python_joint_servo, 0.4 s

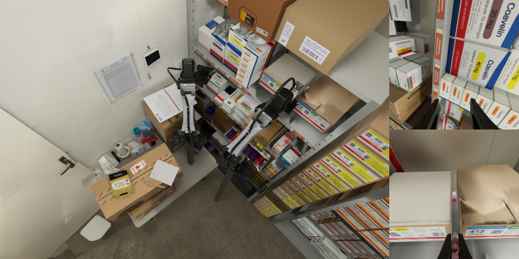R joints -16 63 98 -55 0 0, 279 -244 497, 91 -26 -33, -27 -96 0, 10. L joints 33 54 91 -70 44 -75, 221 171 450, 88 -25 -40, 43 6 90, 39. Camera -493 -194 1407, 37 24 -90, 55 -84 0
right.servo_j([-0.278, 1.091, 1.712, -0.956, -0.001, -0.001])
right.gripper.move(0.010)
left.servo_j([0.579, 0.945, 1.582, -1.226, 0.762, -1.311])
left.gripper.move(0.039)

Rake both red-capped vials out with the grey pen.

right.servo_j([-0.288, 0.998, 1.645, -0.979, 0.000, -0.005])
right.gripper.move(0.000)
left.gripper.move(0.040)
